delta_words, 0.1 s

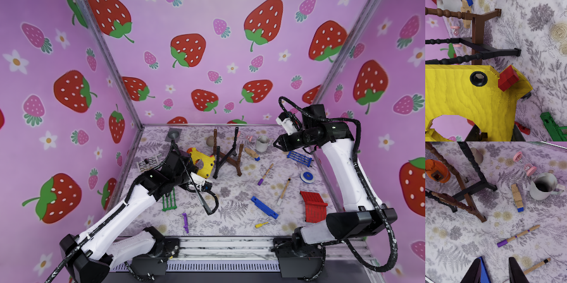R 273 566 458, -38 80 46, 89 17 43, 26. L -79 652 372, 38 73 57, -37 69 -63, 29. Camera 882, -1 77 64, 100 1 0

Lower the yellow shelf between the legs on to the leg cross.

R left 33 up 17 near 8 tipnear 3 ccw 3 tipleft 5 close 1 L right 30 up 38 away 8 tipaway 8 cw 5 tipright 3 close 29
